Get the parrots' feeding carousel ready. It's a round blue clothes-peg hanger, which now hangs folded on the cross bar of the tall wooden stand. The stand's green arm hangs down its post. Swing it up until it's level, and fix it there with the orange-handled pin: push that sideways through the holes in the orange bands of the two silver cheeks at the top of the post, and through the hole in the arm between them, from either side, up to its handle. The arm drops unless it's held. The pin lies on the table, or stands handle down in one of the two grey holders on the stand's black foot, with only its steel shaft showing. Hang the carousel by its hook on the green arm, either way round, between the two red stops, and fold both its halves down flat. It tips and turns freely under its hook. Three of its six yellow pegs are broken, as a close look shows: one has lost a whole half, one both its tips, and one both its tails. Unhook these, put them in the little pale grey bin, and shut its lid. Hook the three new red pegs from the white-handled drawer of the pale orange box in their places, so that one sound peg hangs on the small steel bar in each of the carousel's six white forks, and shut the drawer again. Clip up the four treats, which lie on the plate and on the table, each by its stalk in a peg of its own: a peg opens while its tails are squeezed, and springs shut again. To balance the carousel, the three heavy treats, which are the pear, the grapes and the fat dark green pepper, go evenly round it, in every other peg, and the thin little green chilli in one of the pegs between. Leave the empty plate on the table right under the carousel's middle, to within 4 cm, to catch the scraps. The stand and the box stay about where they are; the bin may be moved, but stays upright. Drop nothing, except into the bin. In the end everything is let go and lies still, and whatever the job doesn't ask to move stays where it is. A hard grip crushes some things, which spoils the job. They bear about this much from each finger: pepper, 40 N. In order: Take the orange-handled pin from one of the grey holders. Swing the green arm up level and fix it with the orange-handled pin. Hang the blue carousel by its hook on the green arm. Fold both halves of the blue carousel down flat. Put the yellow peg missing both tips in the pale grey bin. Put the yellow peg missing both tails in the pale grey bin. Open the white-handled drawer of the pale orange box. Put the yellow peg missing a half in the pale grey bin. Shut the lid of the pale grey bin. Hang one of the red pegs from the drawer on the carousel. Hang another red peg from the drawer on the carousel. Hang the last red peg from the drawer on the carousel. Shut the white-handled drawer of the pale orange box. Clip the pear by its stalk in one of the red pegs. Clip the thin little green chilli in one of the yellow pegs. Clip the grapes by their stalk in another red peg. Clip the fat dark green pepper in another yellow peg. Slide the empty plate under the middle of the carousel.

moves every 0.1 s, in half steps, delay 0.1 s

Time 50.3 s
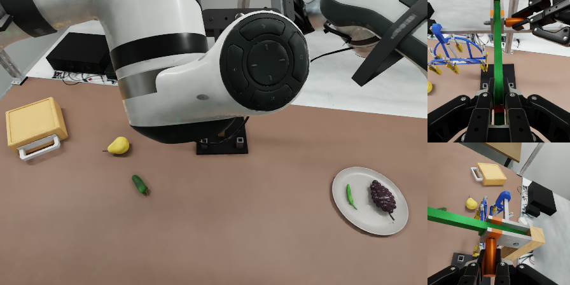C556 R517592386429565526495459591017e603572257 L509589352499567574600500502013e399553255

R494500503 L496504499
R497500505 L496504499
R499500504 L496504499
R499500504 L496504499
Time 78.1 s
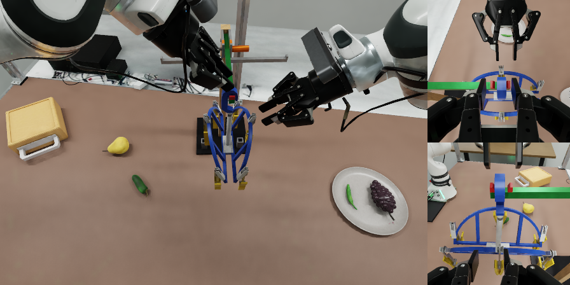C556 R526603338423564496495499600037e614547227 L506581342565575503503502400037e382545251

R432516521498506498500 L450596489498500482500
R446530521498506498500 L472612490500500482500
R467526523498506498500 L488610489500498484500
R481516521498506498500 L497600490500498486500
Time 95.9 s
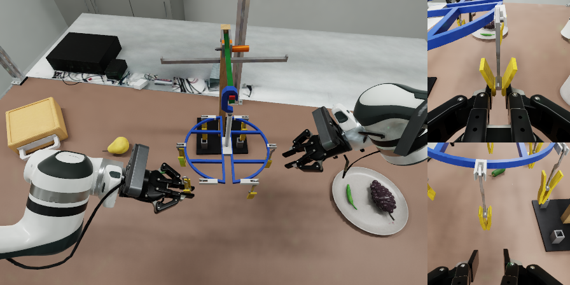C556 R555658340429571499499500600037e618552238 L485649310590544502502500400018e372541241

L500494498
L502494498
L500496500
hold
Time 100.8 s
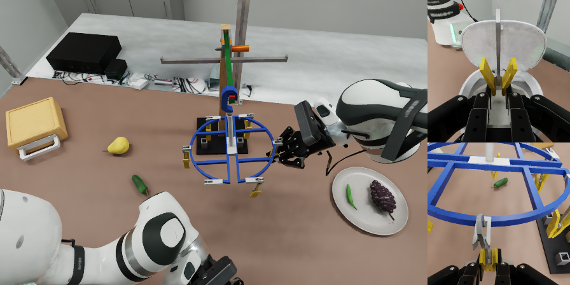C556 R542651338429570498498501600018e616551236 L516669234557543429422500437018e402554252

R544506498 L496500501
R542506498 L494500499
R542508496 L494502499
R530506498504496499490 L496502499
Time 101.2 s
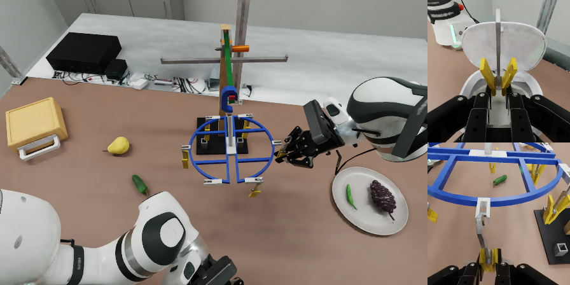C556 R547651339429571498500502600018e617551235 L516669234557543429422500437018e401554252

R520506497506496499490 L498500500
R510506497506496499490
R506506497506496499490
R506506497506496499490
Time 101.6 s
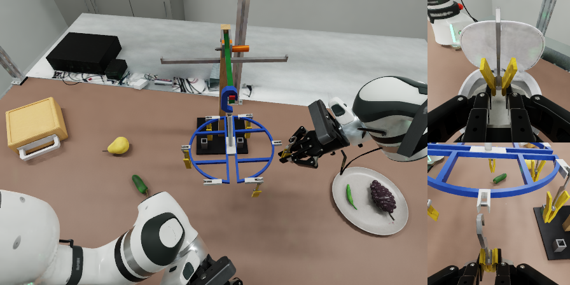C556 R550651338429571498500503600018e618550235 L515669234557543429422500437018e401553252

R506506497506496499490
R504506499
R502504502
R500502502
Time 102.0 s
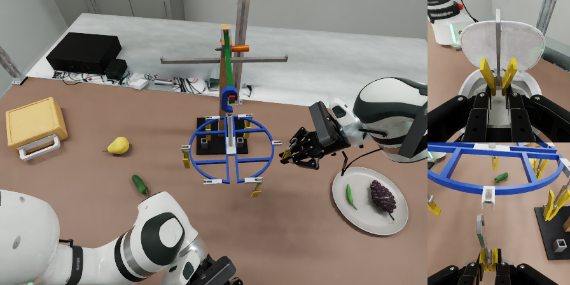C556 R551652338429571498498501600018e618550234 L515669234557543430422500437018e401553252

hold
R496500503
R496500503
hold
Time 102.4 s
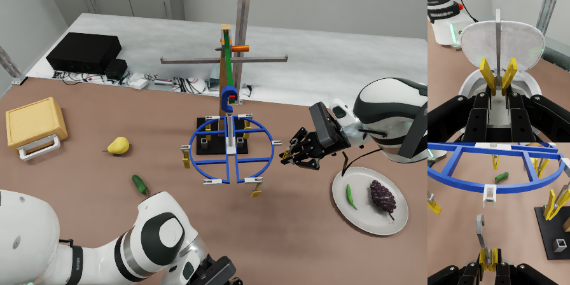C556 R551652338430571498497500600018e618550234 L515669234557543430422500437018e401553252

hold
hold
hold
hold
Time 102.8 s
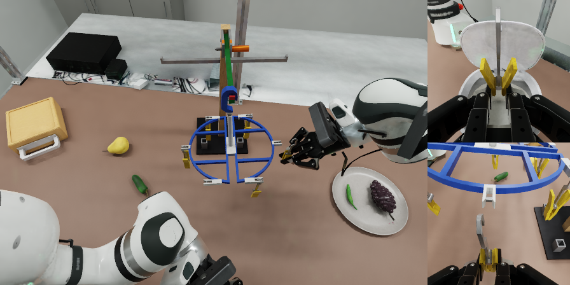C556 R551652338430571498498500600018e617550234 L515669234557543430422500437018e401553252

R519502465498488502490 L500500500498500500521
R539504430498476502490 L500500500498500500521
R534506382498462502490 L500500500498500500521
R524504351498452500490 L500500500498500500512
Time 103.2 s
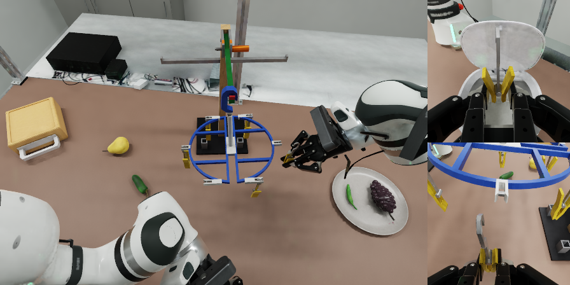C556 R552653334429571494492499600018e618549233 L515669234557543430422500437033e401553252

R506504334498446498490
R492504325499442496490
R478504327499442496490 L484468516
R469506329499440496490 L470436534
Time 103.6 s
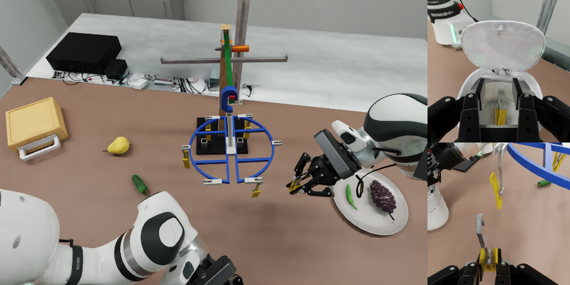C556 R553654311432569476467500594018e618546226 L515669234557543430422500437039e400553252

R454508329501440496490 L436426561497490505505
R446510328501438496490 L402428580495482511505
R437510331501438496490 L368458587492470517500
R433508334501438496490 L350486585491462521500
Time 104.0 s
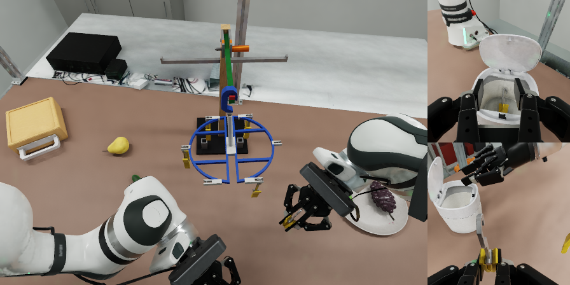C556 R544656286441569458441499581018e615544219 L510660245562541433428496431044e393549250

R426508343501440496490 L346504582487456524500
R421506349501440496490 L349512579485452524500
R416508358499444496490 L358512582485448524500
R413510365499446496490 L362512585487448524500
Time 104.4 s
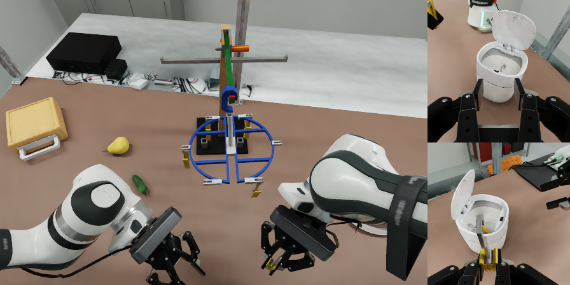C556 R530657262456570444421499561018e611543214 L488661259571545445447482417044e379543244

R421524382499452496490 L365512589487446524500
R427540397499460496490 L367510589489446524500
R441562425498474498490 L367510591489446524500
R454578442498484498490 L367510589489448524500
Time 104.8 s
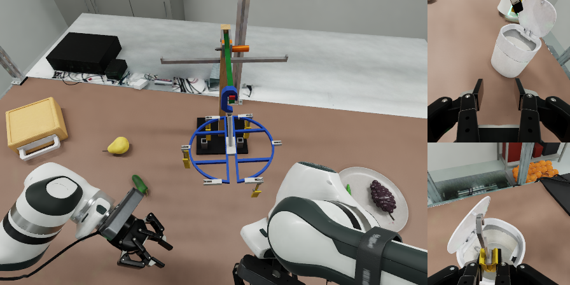C556 R518660242470571437409499542018e607543213 L468665274578550462475470408044e368540238

R471572462496490499490 L365510589487448524500
R480560474496494499490 L363512589487450526500
R486536488496494501490 L361512592487450526500
R488518498 L361512592487452526500
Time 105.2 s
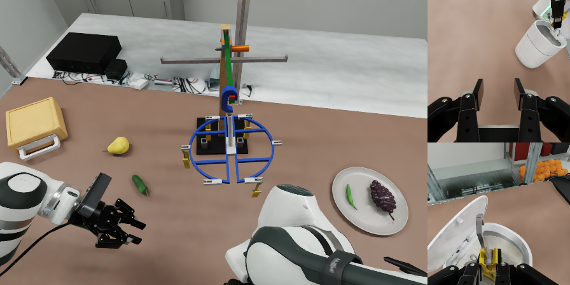C556 R514669235473571435408500538018e604545218 L448668288580557481506461408044e361540231

R488506502 L363512591489452526500
R488502502 L363512593489452526500
R488502504 L363514593487450526500
R488502504 L364514595487450526500
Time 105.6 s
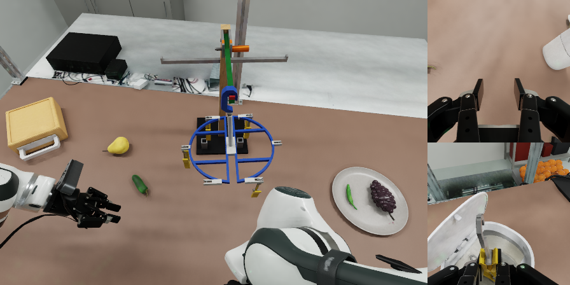C556 R514671234474571435407500538018e603546219 L428671303576565497536456418044e357540227

R488502504 L364514595487452526500
R493502505 L364514597488452528500
R495502505 L365512603488452528500
R499502506 L366512609488452528500
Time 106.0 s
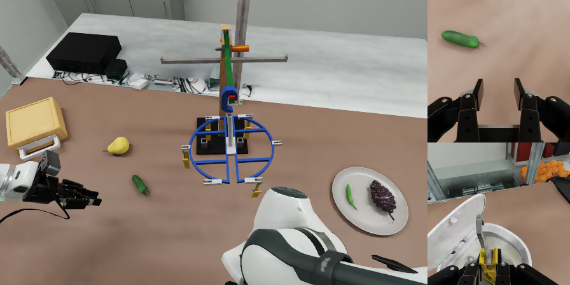C556 R513671234474571434407499536018e603546220 L408674315566575511562455436044e357540227

L364518611486452528500
L362524614486452528500
R502498498 L360532616484452528500
R503496495 L361536618482452529500
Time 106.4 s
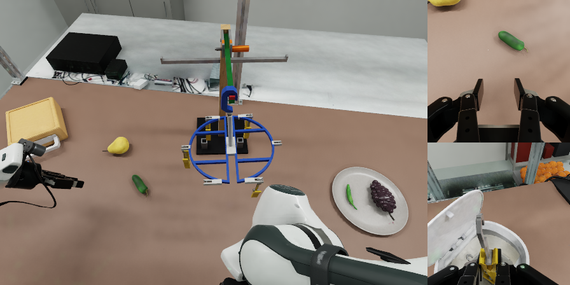C556 R513671235474570434407500536018e602547222 L388675329552582523582460459044e358540230

R503496495 L361536620482452529500
R504498497 L359536622482452529500
R504498497 L359536622482452529500
R504498497 L359536622482452529500
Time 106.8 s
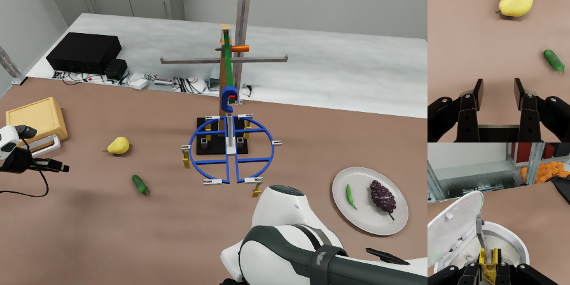C556 R512671235474570434407500536018e602547222 L368678343534590526594468488044e359541241

R504498497 L359536622484452528500
R504498497 L359536622484452528500
R504498497 L357536622484452528500
R504498497 L357536624484452528500
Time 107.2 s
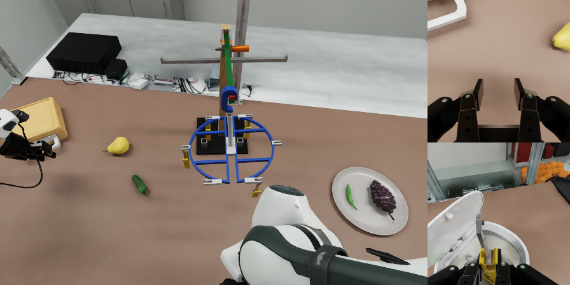C556 R512671235474570434407500536018e602547222 L347681357516596524596480517044e359544255

R504498497 L359540624486454528500
R504498497 L365544623483456526500
R504498499 L395566605485468522500
R504498499 L423584589489480520500
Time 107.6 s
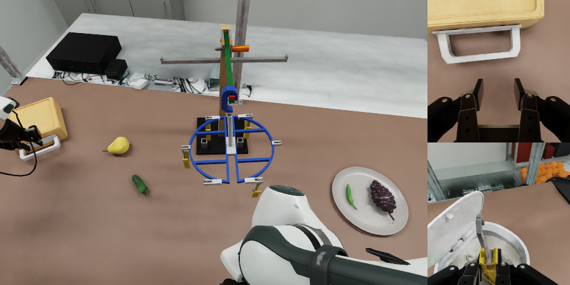C556 R513671235474570434407500536018e602547222 L327685371500598519589491545044e358550269

R504498499 L456572564492494515500
L478552543493500511500
L486524534497504508500
L492504527499506506500
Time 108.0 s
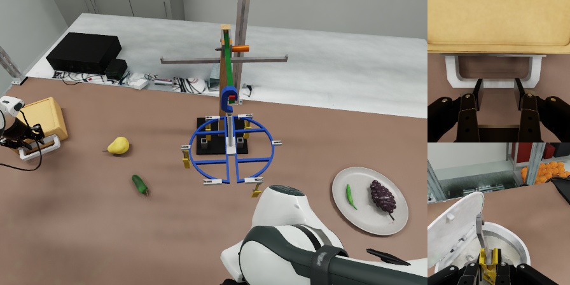C556 R513671235474570434407500536018e602547222 L320695377494599515586497552044e359558281

L495498523501506506500
L495500519499506506500
L496502515499506506500
L497506508499504504500
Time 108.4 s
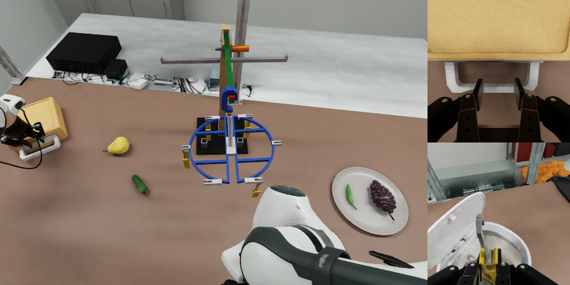C556 R513671234475571434407500536018e603547221 L320694379493599516586498551044e359559282

L497508505
L498508502
L498504500
hold
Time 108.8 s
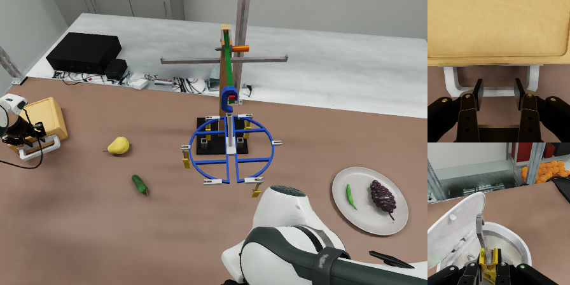C556 R513671234475571434407500536018e603547221 L319695380492599515587500549044e360560284

hold
hold
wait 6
R498500500500500500522 L502512498
R498500500500500500522 L502528500
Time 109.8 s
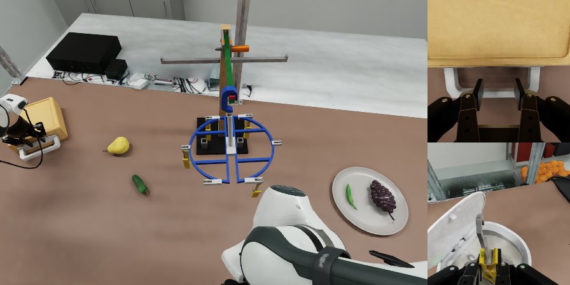C556 R513671235474571434407500536018e603547221 L319695380491599515587500550044e360560284

R498500500500500500522 L500544502
R498500500500500500513 L501558504
L499564510
L496566517
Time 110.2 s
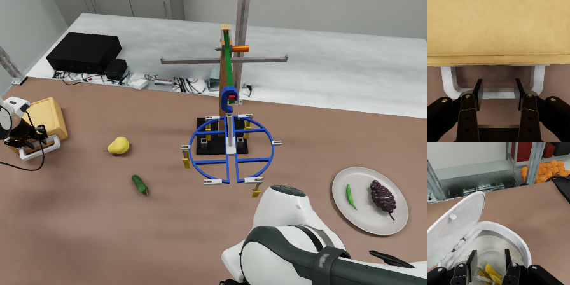C556 R513671235474571434407500536040e603546221 L319699379491599513587501549044e360561286

R507468521 L495552519
R514434543 L495536519
R529418577500512502500 L496522519
R542414603500524502500 L500514516506498497500
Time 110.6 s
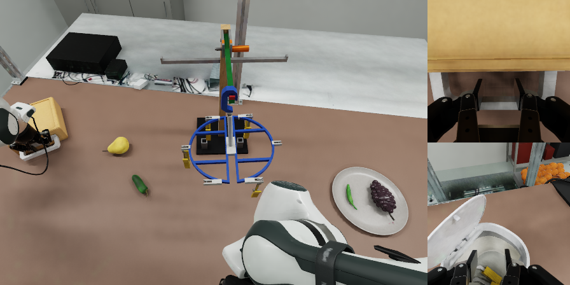C556 R514667237474570433407500537040e604546220 L319705379490599512587502549044e359565289

R556438614500538502500 L502512516506498497500
R558460611499548504500 L502512514506498497500
R553478604497554506500 L502512514506498497500
R552488598495556507500 L502512514
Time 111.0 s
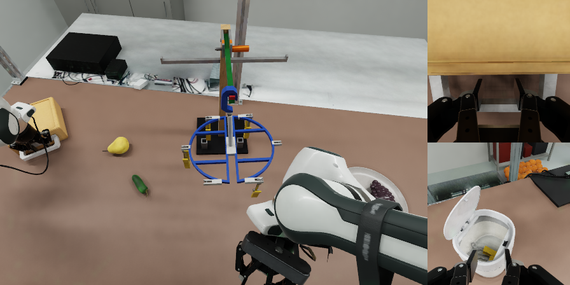C556 R522657255462570439415499552040e608544216 L319706380490599513587502549044e359565290

R551492596495558507500 L502514514
R548494600497560505500 L501514510
R549494604499560504500 L499510506
R549492604501560504500 L497506505
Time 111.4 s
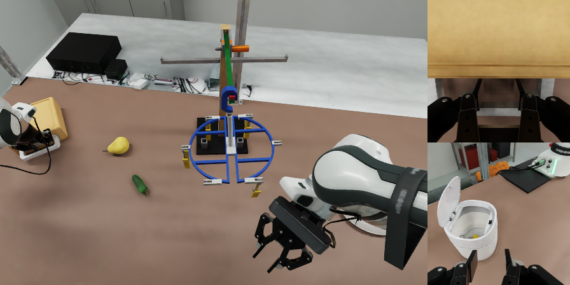C556 R530656270445566450433499574040e612543215 L319707381491599515586501551044e359566290

R551492606501560504500 L496500503
R551490606499560504500 L498496500
R553492606499560504500 L500496500
R553492608499560504500 L504496497
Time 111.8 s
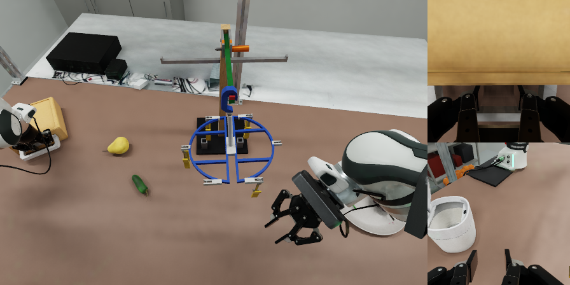C556 R537654286431564467456499590040e615543215 L318708382491598515586500550044e359567291

R555494608499562504500 L504498497
R555494608499562504500 L504498497
R522500588498552502500 L501496496
R489506568498542502500 L501496496
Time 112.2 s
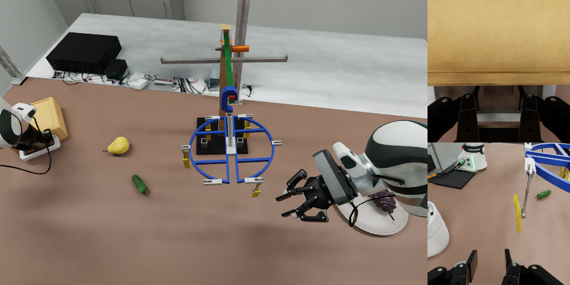C556 R545653303423562488484500599040e616542215 L319708382491598515587500550044e359567291

R477508539498526500500 L501496496
R479512521500516500500 L501496496
R487512512500510500500 L501496496
R493512511500508500500 L501496496
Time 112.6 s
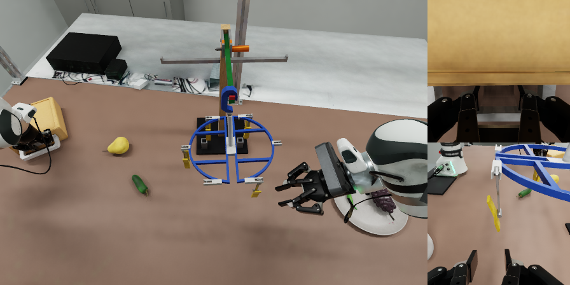C556 R543652308421561496496500600040e616543215 L319708382491598515587500550044e359567291

R497514510500506500500 L501496496
R497514510500506498500 L501496496
R497514508 L501498496
R497510506 L501498496
